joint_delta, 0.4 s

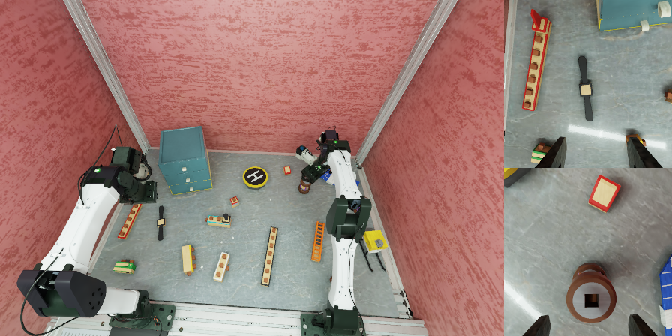R joints -1 142 143 -76 -15 -45, 533 -265 121, 24 24 -94, 72 -69 1, 64. L joints 2 82 85 -72 -3 -6, 315 327 233, 36 7 -93, 16 -99 -1, 51. Camera -78 -48 896, 63 3 -77, 6 -100 1

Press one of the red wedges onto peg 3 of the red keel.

R493510512481499493501 L568611566582517538499
